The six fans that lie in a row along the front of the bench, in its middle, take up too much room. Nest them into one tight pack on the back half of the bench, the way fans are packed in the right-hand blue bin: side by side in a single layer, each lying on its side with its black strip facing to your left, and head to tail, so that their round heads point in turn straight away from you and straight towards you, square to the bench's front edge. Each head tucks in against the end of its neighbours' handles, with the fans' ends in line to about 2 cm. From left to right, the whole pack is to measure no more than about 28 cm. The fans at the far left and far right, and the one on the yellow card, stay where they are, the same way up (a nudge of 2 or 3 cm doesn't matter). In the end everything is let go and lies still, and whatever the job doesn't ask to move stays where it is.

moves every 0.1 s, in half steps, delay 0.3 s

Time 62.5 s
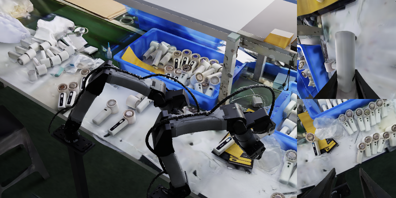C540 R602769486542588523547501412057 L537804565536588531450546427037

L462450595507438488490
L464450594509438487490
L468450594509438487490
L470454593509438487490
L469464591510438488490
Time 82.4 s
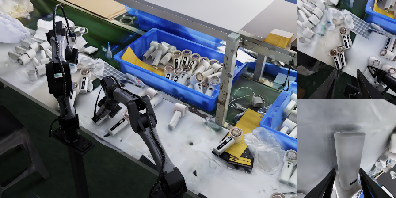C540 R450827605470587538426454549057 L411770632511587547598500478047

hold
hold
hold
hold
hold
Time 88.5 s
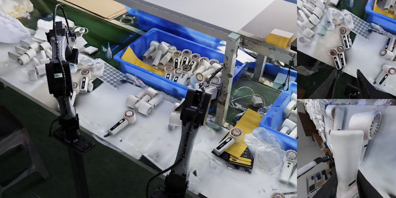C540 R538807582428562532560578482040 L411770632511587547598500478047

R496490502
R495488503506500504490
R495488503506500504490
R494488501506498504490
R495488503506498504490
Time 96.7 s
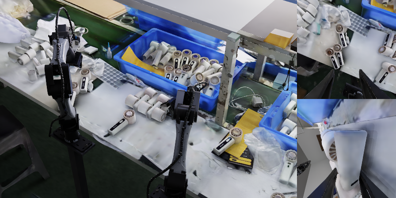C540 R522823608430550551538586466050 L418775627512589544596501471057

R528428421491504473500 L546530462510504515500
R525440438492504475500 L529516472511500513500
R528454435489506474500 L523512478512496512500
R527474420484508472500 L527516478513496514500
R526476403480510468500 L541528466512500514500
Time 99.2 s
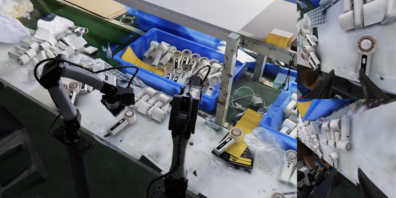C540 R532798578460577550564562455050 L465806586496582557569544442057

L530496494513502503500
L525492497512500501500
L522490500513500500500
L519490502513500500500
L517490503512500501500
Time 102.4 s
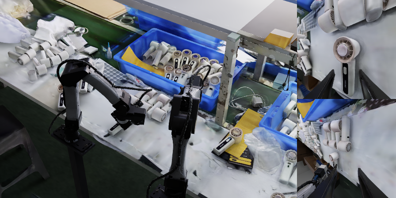C540 R532798579460577550564563455050 L473821584496577564567550445057

L499526516
L497526517
L497522513
L496518511
L496514506
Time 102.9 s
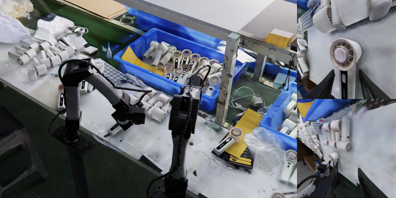C540 R532798579460577550564563455050 L474824587496577564567549444057

L494512505
L492512506
L492512506
L494510505
L499506503
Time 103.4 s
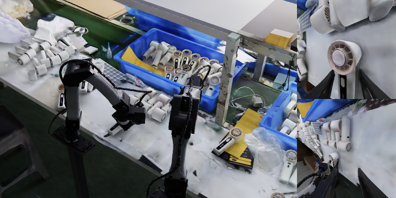C540 R532798579460577550564563455050 L474825587497577564567549444057

hold
hold
hold
hold
hold
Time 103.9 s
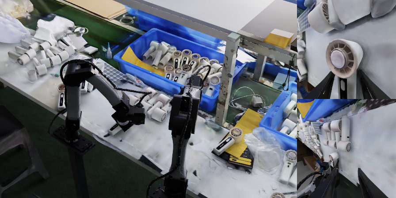C540 R532798579460577550564563455050 L473826588496577564566550443057

L497500499501500502470
L497500499501500502470
L497500499501500502484
L499498498498500501488
L499498498498500501488
L499498498500500500488
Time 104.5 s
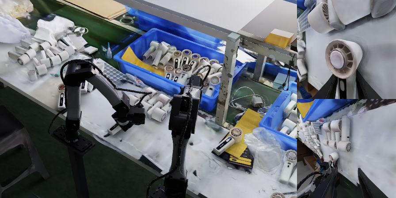C540 R532798579460577550564563455050 L473826588496577564566550444040

L500464500492500493490
L500428500486500485490
L504398505475502472490
L512382507470504461490
L519388515464506458490
L523396520462510459490
L526416534460512459490
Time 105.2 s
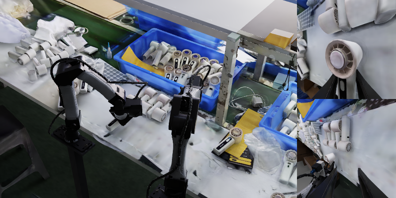C540 R532798579460577550564563455050 L472813590505583555573535441040

L534428546461516457490
L539446534471518463490
L550452538474520457490
L560450549475522450490
L560450551481518452490
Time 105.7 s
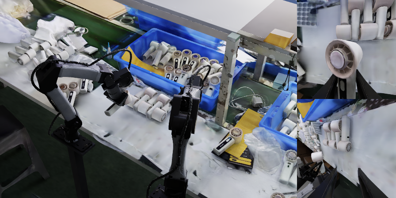C540 R532798579460577550564563455050 L469803600517592535580508440040

L565448564483518448490
L569450568482520444490
L568450560487518446490
L565450573489516445490
L566448575487518442490
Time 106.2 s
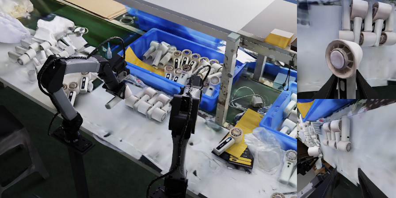C540 R532798579460577550564563455050 L470803610533593517580482442040

L564446567491518446490
L558452578491514444490
L558454578489516441490
L558452568493516445490
L550464571491514444490
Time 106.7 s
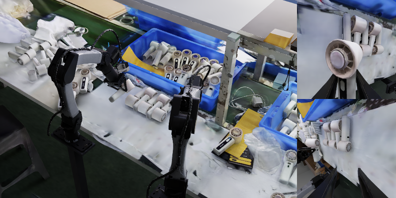C540 R532798579460577550564563455050 L473803622548588505576462447040

L551470568489514441490
L550468560491512446490
L543486552491510446490
L541488538491510446490
L544490539493510445490
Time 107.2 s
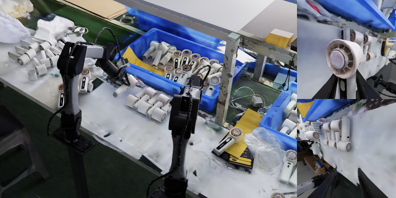C540 R532798579460577550564563455050 L477809635565575491565438456040

L539478534501510453490
L535470530505508455490
L536464527506508457490
L534468528504508458490
L528476526503506461490
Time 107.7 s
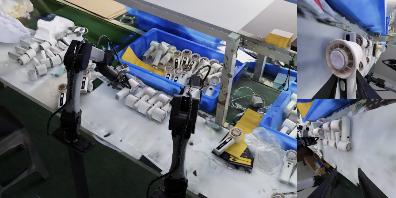C540 R532798579460577550564563455050 L478816638574565483557426464040

L527472523504506462490
L527468523507506463490
L526466521505506464490
L524468522505504464490
L524466522506504466490
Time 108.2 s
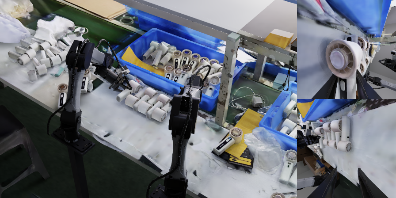C540 R532798579460577550564563455050 L479820639579558481550420467040

L523460520507504470490
L523456520508504471490
L522454518511504472490
L522454518511504472490
L522456518509504473490
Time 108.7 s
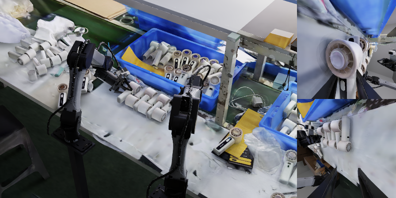C540 R532798579460577550564563455050 L480822640582554479547417469040

L521456516509504473490
L519460515508504476490
L515468508504504480490
L510476502502502486490
L506486499499502489490
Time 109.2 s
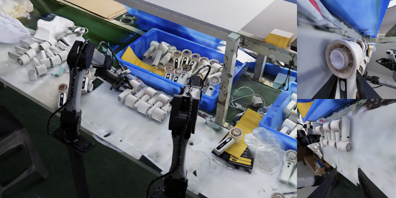C540 R532798579460577550564563455050 L482818642585549480541416465040

L503494496
L500500496
L498502496
L499504498
L499504498
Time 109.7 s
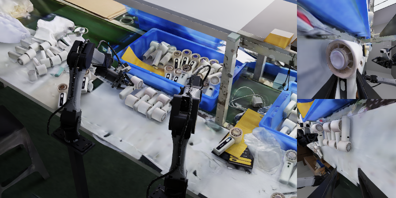C540 R532798579460577550564563455050 L483815642588544480535413464040

L499504498
L499504498
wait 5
L499504498
L499504498
hold
L501520497
L502534495
L504542494
L505540496
L504526500
L511514499
L513506496
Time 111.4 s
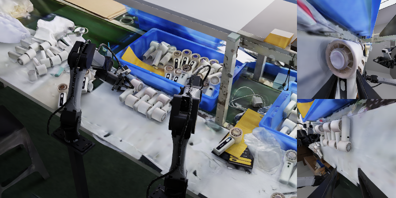C540 R532798579460577550564563455050 L482821641587544479536413466040

L518504491
L521502488
L522500489
L518498491
L515496490
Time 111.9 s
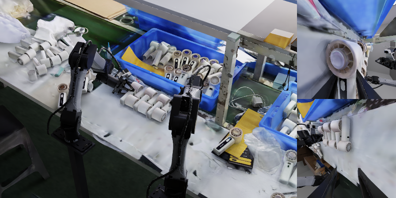C540 R532798579460577550564563455050 L484824640588543480535413466040

L513496489
L513496489499502507490
L512498488499502507490
L512496488499502507490
L511496490
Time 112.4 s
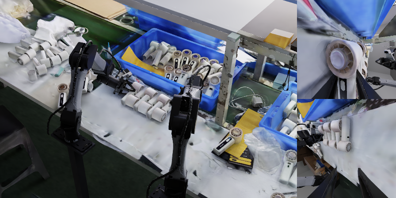C540 R532798579460577550564563455050 L485824641589542481534413465040

L508496489
L505496491
L499496494
L498496496
L500496496
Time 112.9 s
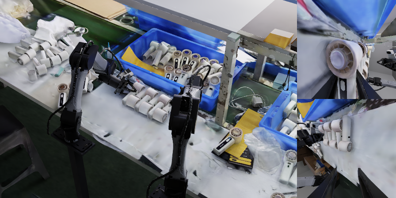C540 R532798579460577550564563455050 L486824640587545481537414464040

L498496496
L498496496
L498496496
L498496496
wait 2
L500498500501500497514
L501498502501500497510
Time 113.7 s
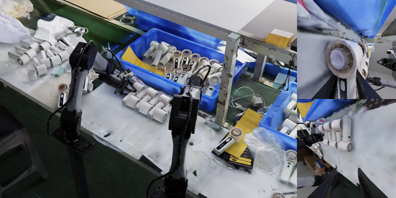C540 R532798579460577550564563455050 L486824640587546480537414465040

L501498502501500497507
L498500510
L498500510
L498500510
L481488520
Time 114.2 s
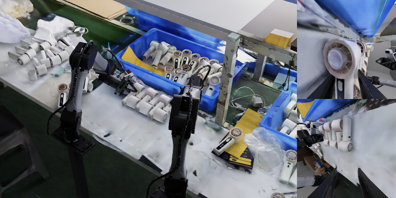C540 R532798579460577550564563455050 L486824638587544479536413466050

L465476533
L447438524510498506500
L432404516517496512500
L429380491520498519500
L429368479525500523500
L449418483518500522500
L464474491507500519500
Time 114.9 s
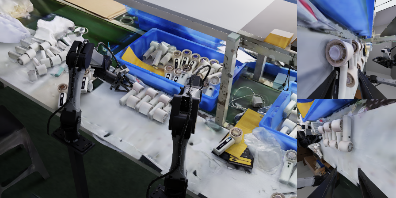C540 R532798579460577550564563455050 L477807640586548484539416462050

L477516498499500516500
L482528504498500514500
L485526510501498511500
L486524513501498511500
L488520512502498508500
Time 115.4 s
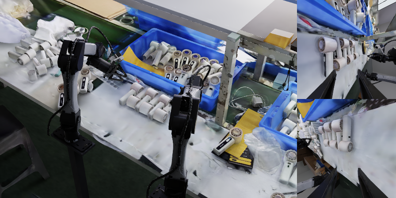C540 R532798579460577550564563455050 L473798637584553486543420457050

L494516510
L497508508
L501500506
L502498504
hold
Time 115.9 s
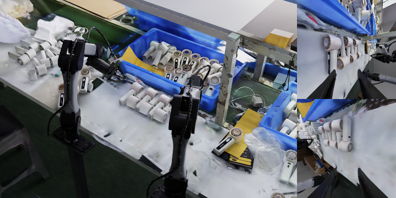C540 R532798579460577550564563455050 L472801638581556486546422457050

hold
hold
L509524509
L517548516
L525570523
L527580523
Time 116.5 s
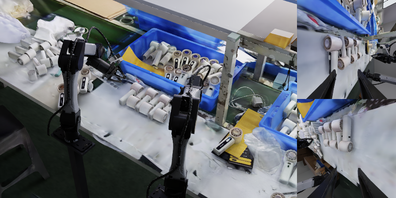C540 R532798579460577550564563455050 L472802639582556487546423456050

L523556511
L527546500
L527540491
L529544486
L522540485494500501500
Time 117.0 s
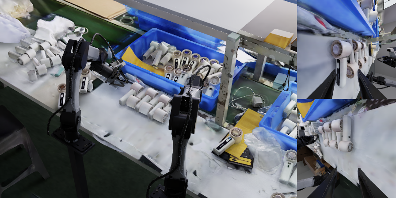C540 R532798579460577550564563455050 L475812644582556488546423456050

L521528483494500501500
L520518481
L520514477
L521512474
L518508478
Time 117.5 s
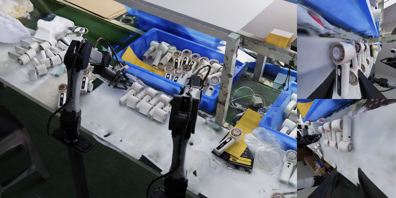C540 R532798579460577550564563455050 L479817643582556488546423456050

L518504478
L518502478
L514498482
L510496484
L506492486
